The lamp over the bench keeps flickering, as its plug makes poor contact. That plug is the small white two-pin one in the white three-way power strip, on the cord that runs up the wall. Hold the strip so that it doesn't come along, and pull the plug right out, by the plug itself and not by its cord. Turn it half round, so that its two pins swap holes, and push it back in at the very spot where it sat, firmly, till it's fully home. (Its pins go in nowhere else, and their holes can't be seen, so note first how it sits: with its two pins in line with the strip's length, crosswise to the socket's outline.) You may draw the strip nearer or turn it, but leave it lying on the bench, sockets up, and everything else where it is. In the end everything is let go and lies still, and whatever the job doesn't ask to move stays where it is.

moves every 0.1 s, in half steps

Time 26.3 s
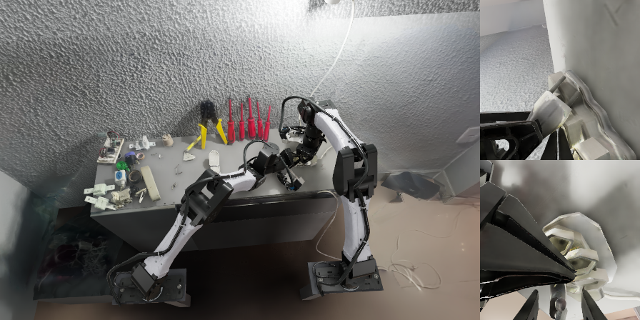C560 R564737383500600490551509585037 L562738388587530539465594505000

R498500502502500500492 L486524503495500506500
R498500500500500500466 L486524503
R500500498500500500470 L486524503496500504500
R500500502502500500488 L486524503
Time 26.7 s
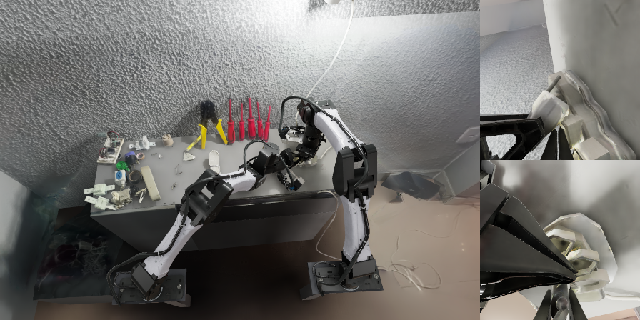C560 R564737383500599490551509585014 L562738388587530539465594505000

R500500500500500500487 L486524503495500506500
R500500498500500500487 L486524503495500506500
R500494498 L486524503
R500486496 L486524503
R500474496 L486524503496500504500
R502464496 L486524503
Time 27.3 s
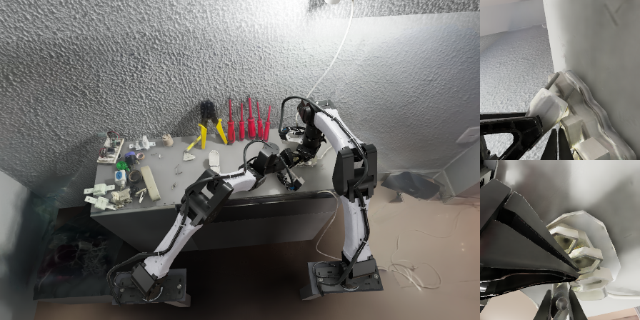C560 R564737382500599488551510585014 L562738388587530539465594505000

R504452502 L486524503495500506500
R505446507506500503490 L486524503495500506500
R509442511508500503490 L486524503
R515442512508500503490 L486524503
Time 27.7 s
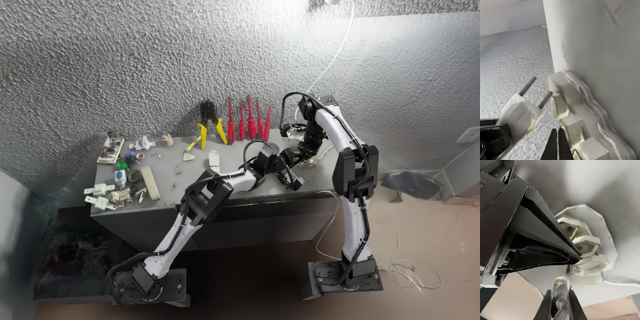C560 R564731381500599488551510585014 L562738388587530539465594505000

R515456512506500501490 L486524503
R511470509506500501490 L486524503
R511482507 L486524503
R510488505 L486524503
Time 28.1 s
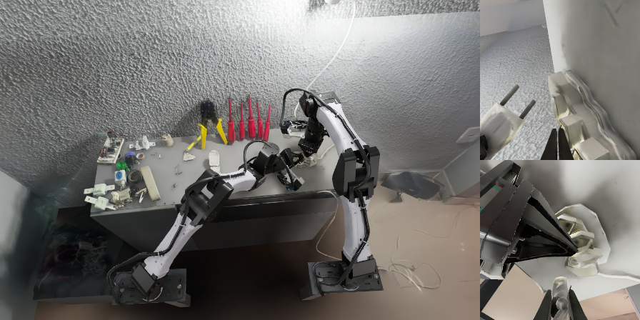C560 R564728382500599489551509585014 L562738388587530539465594505000

R510488505 L486524503
R510488505 L486524503
R510488505 L486524503
R510490503 L486524503
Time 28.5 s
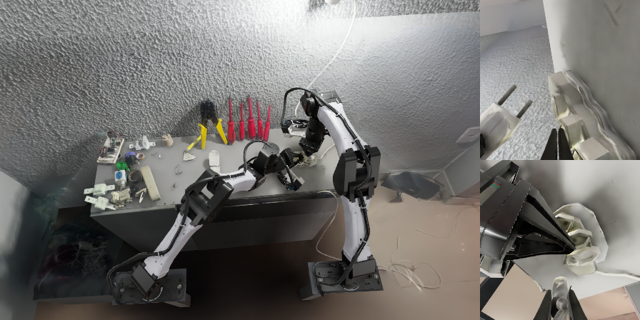C560 R565727382500599490552509585014 L562738388587530539465594505000

R506494503 L486524503
R502494500 L486524503
R500496500 L486524501
R500496500 L486524503
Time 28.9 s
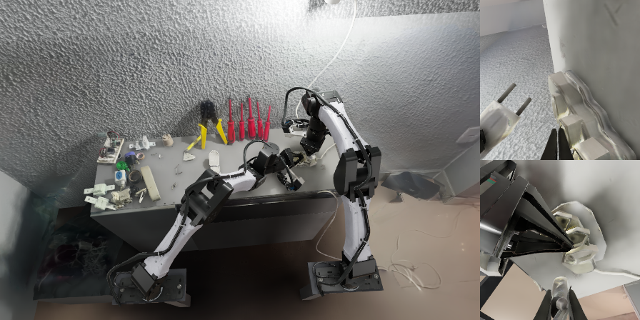C560 R566727382500599490551509585014 L562738388587530539465594505000

R498496500 L486524503495500506500
R498496500 L486524503
R500496500 L486524503
R500496500 L486524503
R500496500 L486524503
R498496500 L486524503
R498496500 L486524503
R500492502508514501490 L488520503
R502490504514530499490 L488516503
R502490500516542498490 L488512501
R504494496513550495490 L486510503
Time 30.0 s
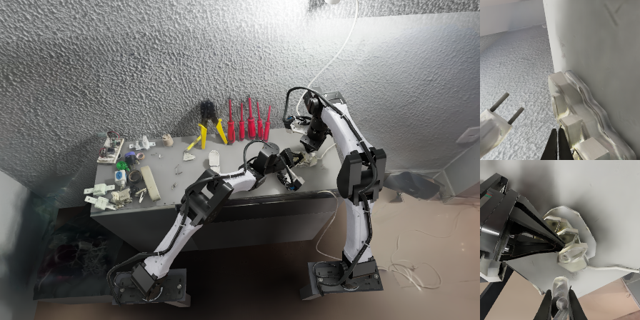C560 R565724384499600499560501580014 L562738388587530539465594505000

R505502494511554495490 L482510502
R505506494511556495490 L477510504
R507506495513558495490 L474510503
R505504494513558495490 L469510505
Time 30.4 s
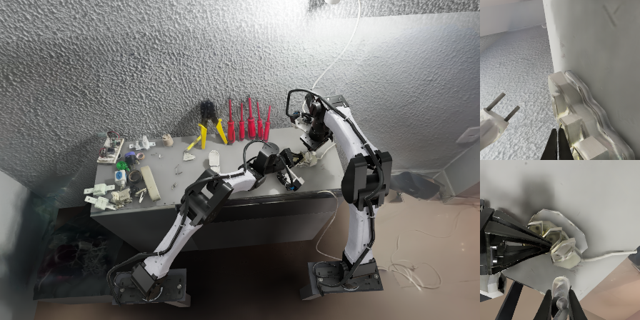C560 R567723386502600508579493561014 L561738388587530539465594505000

R503504494515558495490 L465512506
R499506494515556495490 L465510508
R499506492515556495490 L463510510
R499506492515556495490 L463510512
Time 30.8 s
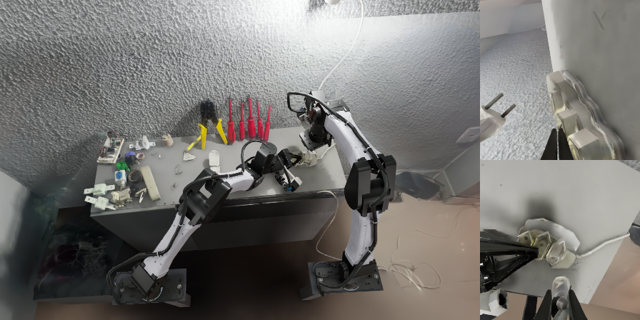C560 R567722386507598518592487537014 L560738387588531537465594504000

R501506492515556495490 L462510514
R501508494515556494490 L460510516
R501510494515556494490 L458510518
R503510494517556494490 L458508520500496504500
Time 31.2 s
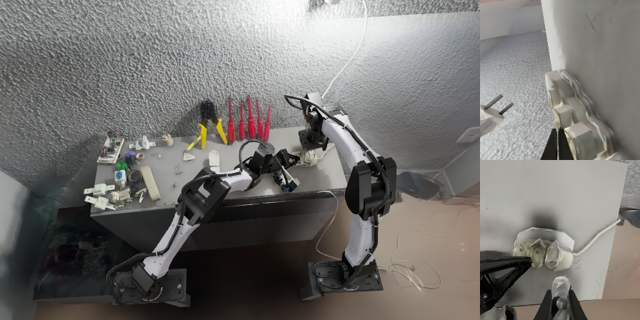C560 R567722387514596524598483512014 L558738386588531535466594504000

R503510494519558494490 L456508521502494504500
R505510494519558494490 L455508523502494504500
R505510494519558494490 L459510524501492506500
R505512492519558494490 L461512524499492506500
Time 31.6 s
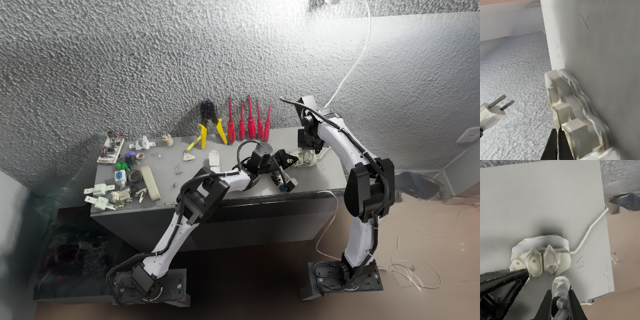C560 R567722387523593528597481485014 L557738386589530535466594504000

R505512494521558494490 L463514524499492506500
R505512494521558492490 L463516524499492506500
R505514494521558492490 L463518524499492506500
R507518495521558492490 L463520524499492506500
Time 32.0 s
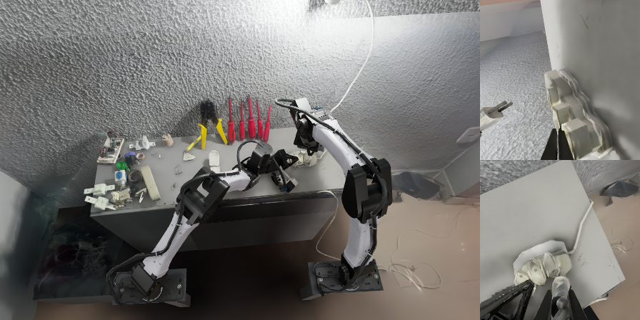C560 R567721388531590531589483458014 L557738386589530534466594505000

R507524495521558492490 L463520522499490506500
R507528495519558490490 L464520520499486506500
R505534494517556490490 L464520518499484506500
R502538498517556490490 L464522516497482508500
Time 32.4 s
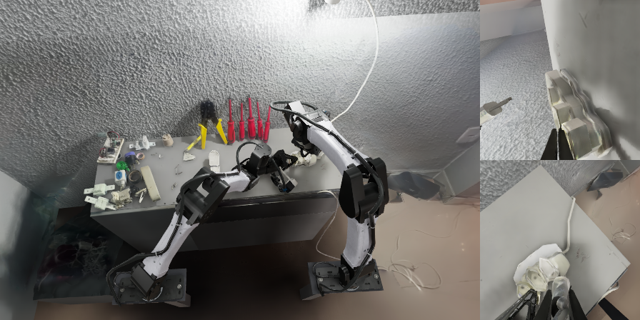C560 R567721387541586530575486435014 L556738386589529536467594506000

R502534504521558490490 L466522515497480508500
R499528508523558490490 L470522513497480508500
R499528508525558491490 L473522511495478508500
R497530508525556489490 L473522509495478508500
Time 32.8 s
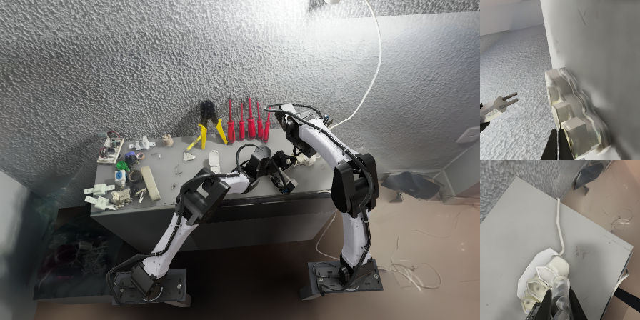C560 R567723387549583525557491419014 L556738386587528539467594505000

R497532508525556489490 L473522507493480507500
R495532510525556489490 L475522505493480507500
R495534510527556489490 L476520503495480508500
R495534510527554489490 L478520502495480508500
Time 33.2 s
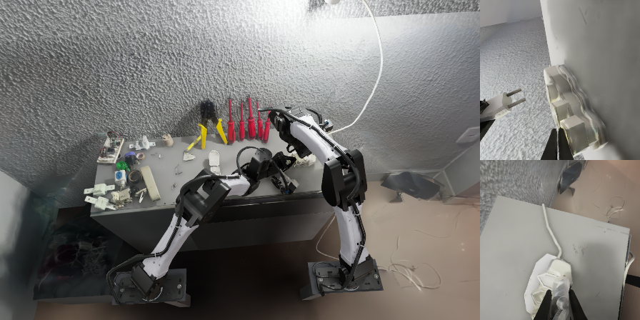C560 R567724387559579517530498405014 L555738386585529545466594503000

R495536508521540490490 L477520504495484508500
R497538508515524492490 L479520504493488507500
R497532506509512493490 L479520504493490505500
R498528504503506490490 L479520504495490506500
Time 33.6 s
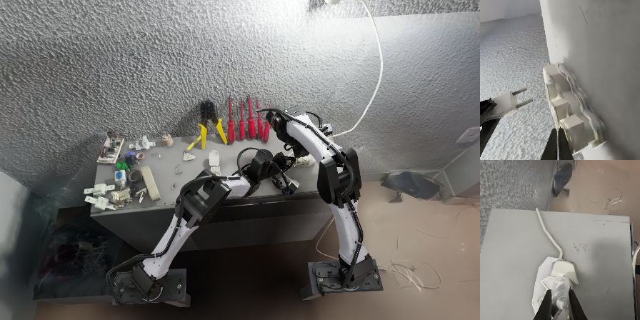C560 R567726388561578515518505402014 L555738386583529547466594502000

R498528502501502490490 L479520504495490506500
R498528504501500490490 L479520504495492508500
R498528502499500490490 L481520504495492508500
R498528500497500490490 L481520504495492508500
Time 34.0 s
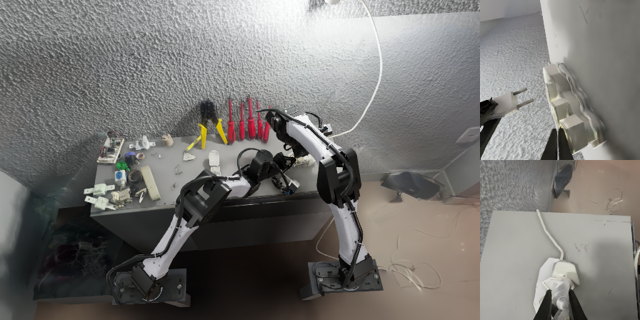C560 R567726388562577515516506402014 L555738385583529547466594502000

R498526500497500492490 L481520504495492508500
R498518500 L481520504495492508500
R500506502 L481520504495492508500
L481520504495492508500
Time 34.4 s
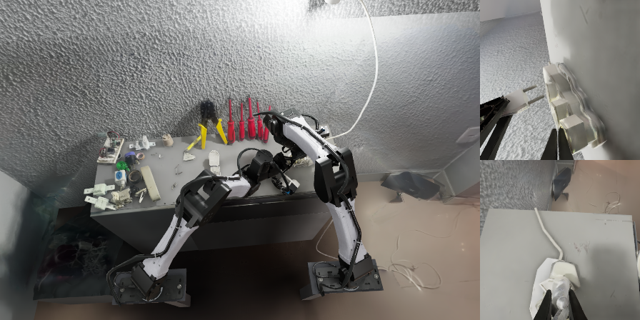C560 R567729388565575515517505402014 L555738385583529547466594502000

L481520504495492508500
L481520504495492508500
L481520504495492508500
R494504501508498505490 L481520504495492508500
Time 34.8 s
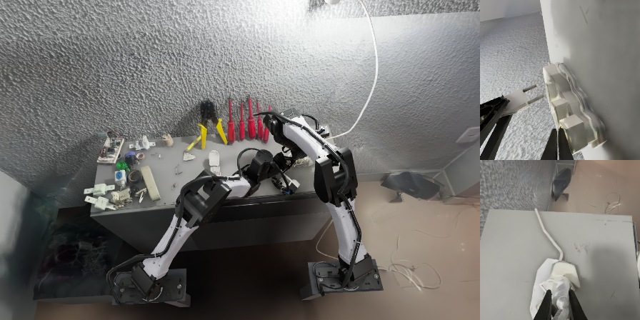C560 R567729389564575516517506402014 L555738385583529547466594502000

R486506503517496508490 L481520504495492508500
R493508493512498505490 L481520504495492508500
R499490490506498505490 L481520504495492508500
R504480498508500505490 L481520504495492508500
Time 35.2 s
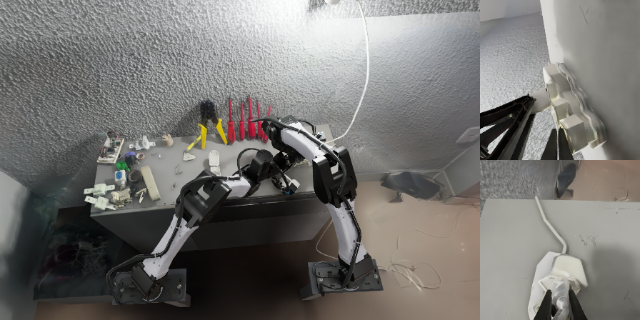C560 R565736389563575519518510402014 L555738385583529547466594502000

R506482499508500505490 L481520504495492508500
R506486497 L481520504495492508500
R508492497 L481520504495492508500
R508498497 L481520504495492508500
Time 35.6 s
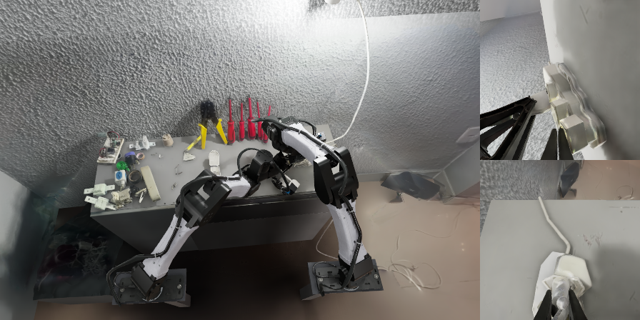C560 R565736390563575522518513403014 L555738385583529547466594502000

R509502495 L481520504495492508500
R509506491 L481520504495492508500
R507506489494500503490 L481520504495492508500
R507506489493500505490 L481520504495492508500
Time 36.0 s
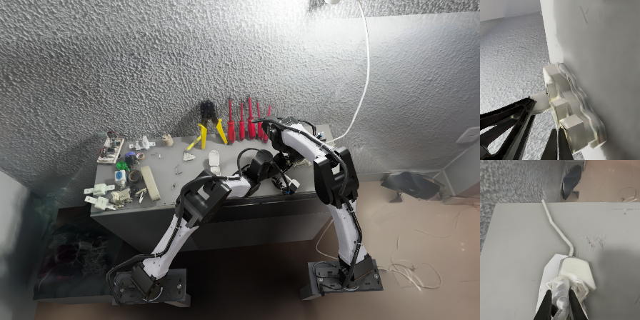C560 R565735391564574523518515403014 L555738386583529547466594502000

R505506488493500505490 L481520504495492508500
R505506486493500505490 L481520504495492508500
R505506488493500505490 L481520504495492508500
R505506486493500505490 L481520504495492508500
R501506488493500505490 L481520504495492508500
R499506490493500505490 L481520504495492508500
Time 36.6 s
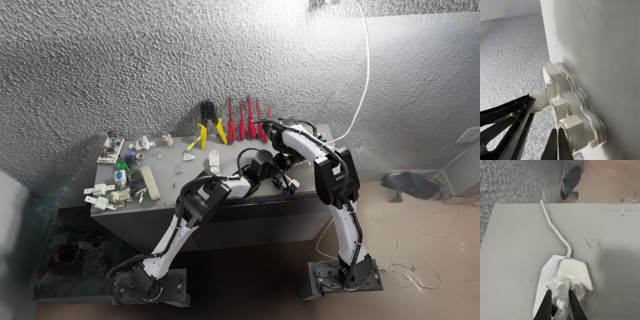C560 R566735390564573523519515403014 L555738385583529547466594502000

R499506494495500506490 L481520504495492508500
R498504496497500506490 L481520504495492508500
R498504496 L481520504495492508500
L481520504495492508500
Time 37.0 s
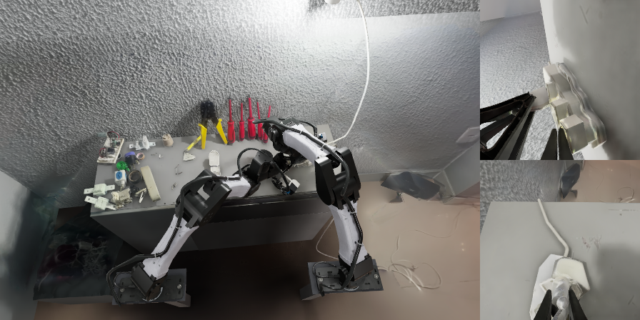C560 R566736389563575522519513403014 L555738385583529547466594502000

L481520504495492508500
L481520504495492508500
L481520504495492508500
R498504500 L481520504495492508500
R498508498 L481520504495492508500
R496512498 L481520504495492508500
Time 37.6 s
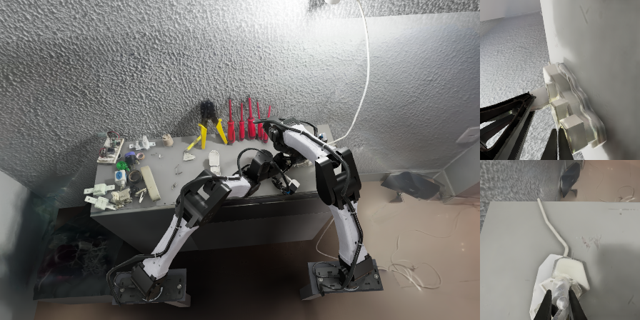C560 R566736389562575522519513403014 L555738385583529547466594502000

R496516498 L481520504495492508500
R496520496498494500490 L481520504495492508500
R496524496496488498490 L481520504495492508500
R497528494494496497490 L481520504495492508500
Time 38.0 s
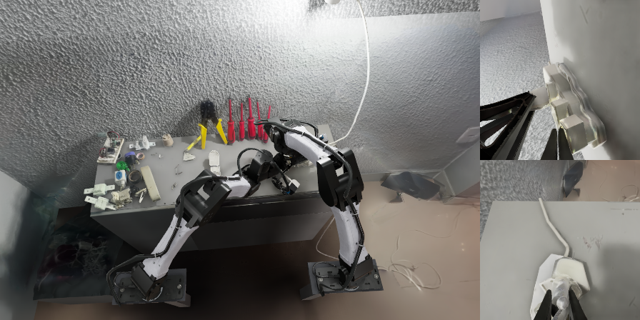C560 R566736389561575525520515403014 L555738386583529547466594502000

R497530494494506499490 L481520504495492508500
R497532494496516502490 L481520504495492508500
R494534497498522502490 L481520504495492508500
R492534497498512502490 L481520504495492508500
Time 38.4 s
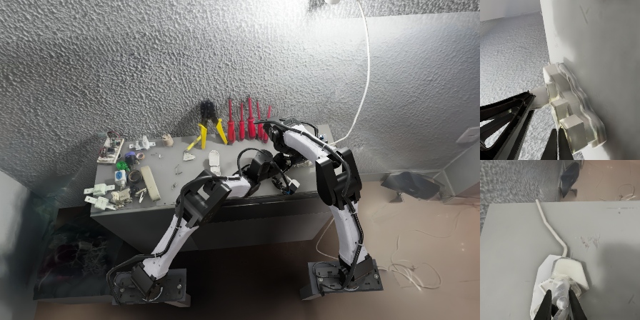C560 R566736389563575522516516402014 L555738385583529547466594502000

R492534499496500500490 L481520504495492508500
R492534495494496499490 L481520504495492508500
R495534493492496499490 L481520504495492508500
R495534493492498499490 L481520504495492508500
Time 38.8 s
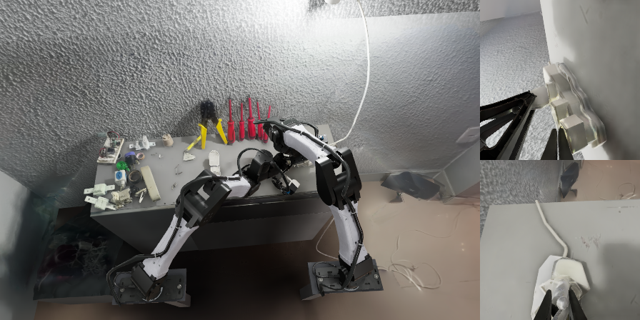C560 R566736389563575522515517403014 L555738385583529547466594502000

R495534493492498499490 L481520504495492508500
R495532493492498499490 L481520504495492508500
R495534493492498499490 L481520504495492508500
R497532494492498499490 L481520504495492508500
R497534494492498499490 L481520504495492508500
R495534493492498499490 L481520504495492508500
R495532493492498499490 L481520504495492508500
R495532493492498499490 L481520504495492508500
R495534493492498499490 L481520504495492508500
R495534493492498499490 L481520504495492508500
R496532496490500501490 L481520504495492508500
R496530500486504501490 L481520504495492508500
R494530499486506501490 L481520504495492508500
R494530501490508503490 L481520504495492508500
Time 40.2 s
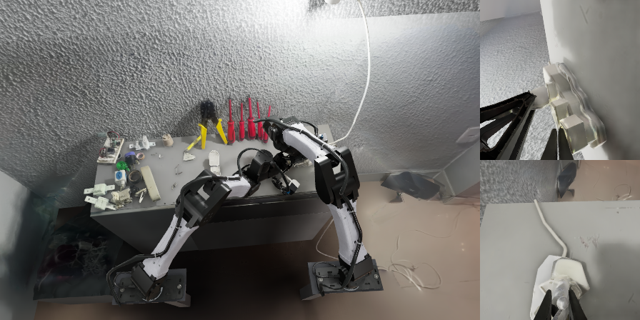C560 R566736389563575519515513402014 L555738385583529547466594502000

R494530501496510504490 L481520504495492508500
R494530499498512504490 L481520504495492508500
R494530499498512502490 L481520504495492508500
R494530499498514502490 L481520504495492508500
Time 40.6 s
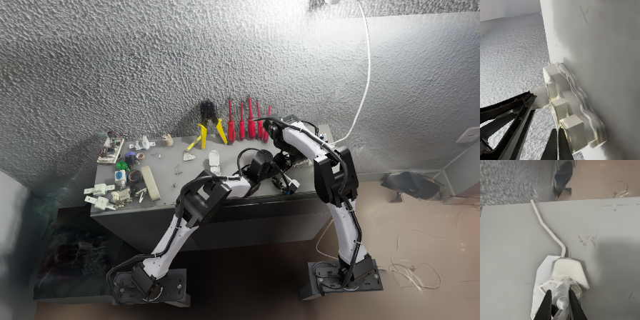C560 R566736389563576517510513401014 L555738385583529547466594502000

R494530499498514502490 L481520504495492508500
R494530501498512502490 L481520504495492508500
R494530501498510502490 L481520504495492508500
R494530501496506502490 L481520504495492508500
